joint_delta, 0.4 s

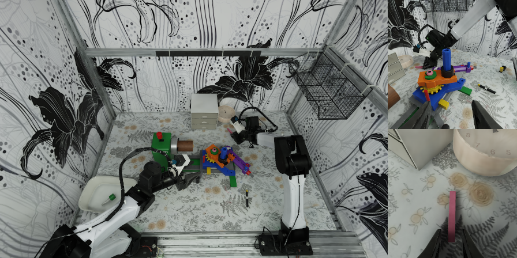R joints 7 132 86 -2 -16 -22, 558 -187 15, 61 36 -71, 55 -83 6, 29. L joints -33 59 23 26 30 3, 235 55 210, 45 -88 -17, -89 -46 0, 50. Camera -125 60 884, 64 -1 -77, -1 -100 0

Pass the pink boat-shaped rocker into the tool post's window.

R501501496512501509499 L500500500500500500499
